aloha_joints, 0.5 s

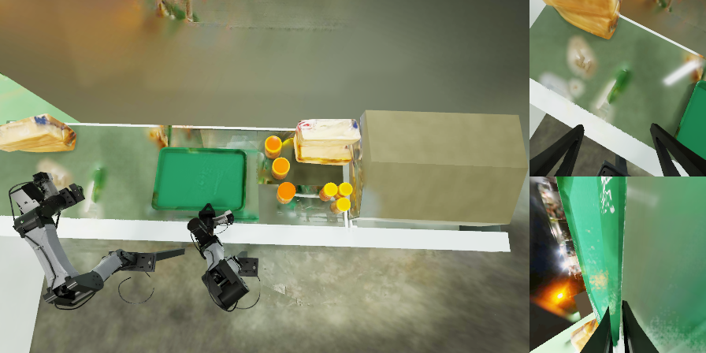R joints 41 75 11 24 26 113, 257 -97 23, 80 11 -59, -59 -4 -80, 11. L joints 35 73 77 -63 4 4, 258 401 232, 45 25 -86, 49 -87 1, 92. Camera 138 -340 1262, 22 0 -98, 5 -100 1
[0.606, 1.277, 1.347, -1.097, 0.064, 0.071, 1.00, 0.712, 1.315, 0.187, 0.422, 0.459, 1.969, 0.12]

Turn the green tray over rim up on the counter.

[0.606, 1.273, 1.350, -1.050, 0.053, 0.068, 1.00, 0.707, 1.334, 0.174, 0.465, 0.472, 1.988, 0.00]
